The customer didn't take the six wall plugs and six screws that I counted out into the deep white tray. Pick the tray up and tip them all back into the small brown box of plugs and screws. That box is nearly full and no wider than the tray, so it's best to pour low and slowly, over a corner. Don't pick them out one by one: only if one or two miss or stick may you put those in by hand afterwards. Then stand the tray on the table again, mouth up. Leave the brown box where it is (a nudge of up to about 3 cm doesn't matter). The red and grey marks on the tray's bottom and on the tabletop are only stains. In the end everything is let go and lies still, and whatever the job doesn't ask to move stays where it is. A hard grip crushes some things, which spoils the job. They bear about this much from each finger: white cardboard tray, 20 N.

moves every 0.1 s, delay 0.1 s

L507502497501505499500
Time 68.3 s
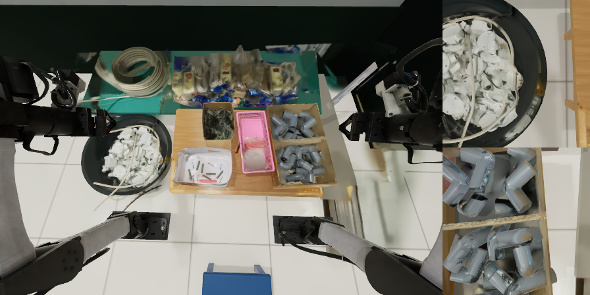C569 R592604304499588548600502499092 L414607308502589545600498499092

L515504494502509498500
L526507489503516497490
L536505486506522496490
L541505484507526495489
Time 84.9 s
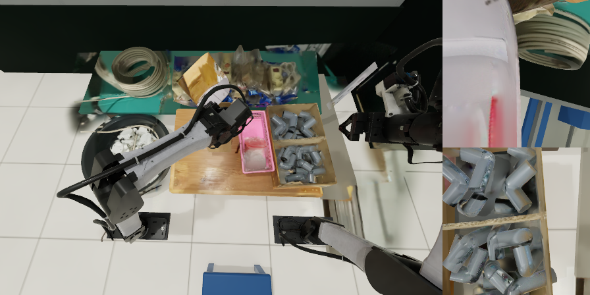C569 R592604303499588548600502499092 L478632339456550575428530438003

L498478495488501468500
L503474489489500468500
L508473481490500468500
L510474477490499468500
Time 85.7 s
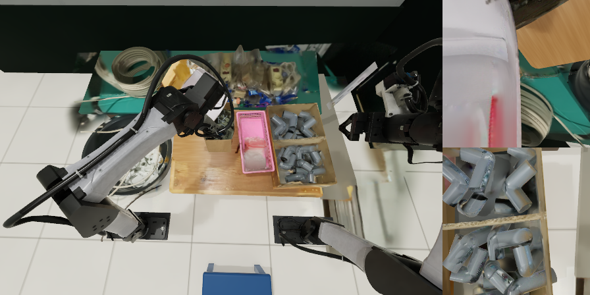C569 R592604303499588548600502499092 L474626329485582555447540425003

L511486451486497470500
L510492449484497472500
L510494461487498477500
L510494460487498478500
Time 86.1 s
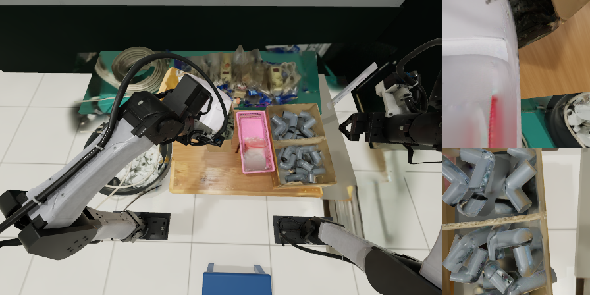C569 R592604303499588548600502499092 L475623316504589545459543419003

L509495455486498477500
L508495461487498480500
L509492458487498479500
L509494455485498478500
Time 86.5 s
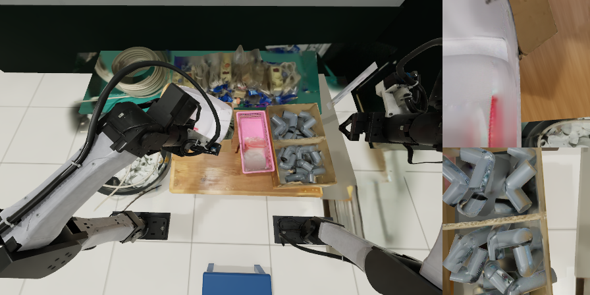C569 R592604303499588548600502499092 L476623304518592535469539413003

L508497449482498476500
L510496446481498473500
L510497449481497473500
L511498452481497473500
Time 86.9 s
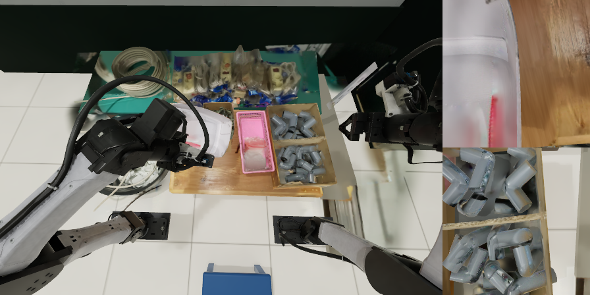C569 R592604303499588548600502499092 L475625292532592524477532408003

L510500455480498473500
L510501456479499472500
L510502461480499473500
L511503464481500473500
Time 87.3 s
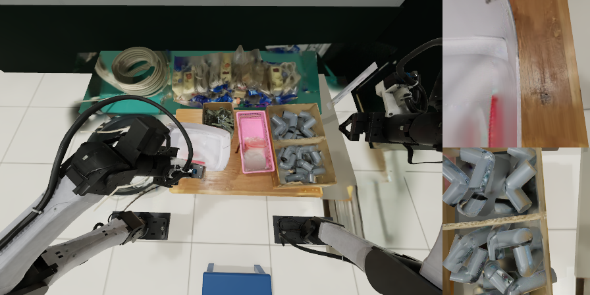C569 R592604303499588548600502499092 L476629280550585512488521403003

L511506471482501475500
L510509475482502476500
L509515481486503481500
L509521484489504485500
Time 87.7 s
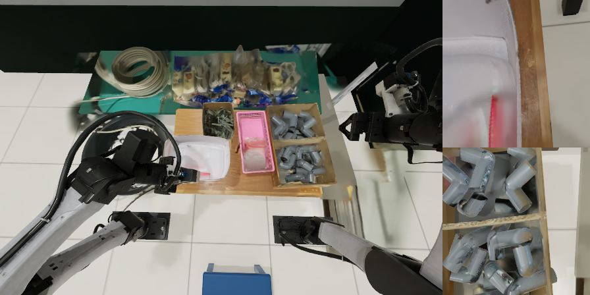C569 R592604303499588548600502499092 L477636275566575503494509401003

L508526487493504489500
L506528488494503491500
L505522489495503493500
L504518491496502493500
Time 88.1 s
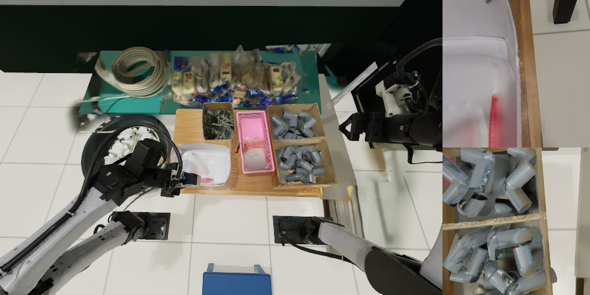C569 R592604303499588548600502499092 L477648273570572499494505400003

L505515494497502493500
L505514493496502494500
L505511493495502495500
L505506494495502494500
